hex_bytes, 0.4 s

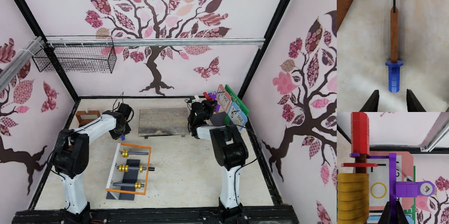R 258 691 647, 73 0 69, 0 -100 0, 8. L -269 832 535, -20 94 29, 84 1 55, 39. Camera 889, 0 77 64, 100 0 0

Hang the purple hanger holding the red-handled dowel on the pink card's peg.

7C17F185B800800800FFF8087FC80680980A7F2933
